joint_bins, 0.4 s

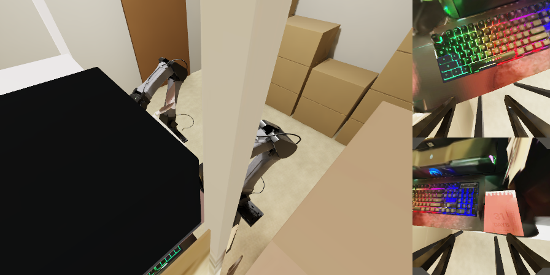R joints 12 64 42 -31 -5 11, 287 -200 475, 55 21 -81, 10 -98 -19, 92. L joints -20 64 36 -32 -1 -4, 256 199 436, 47 -14 -87, -26 -97 1, 83. Camera 362 493 1162, -44 -55 -71, -78 63 0

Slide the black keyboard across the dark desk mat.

146 173 144 145 132 148 255 168 158 142 143 149 124 247
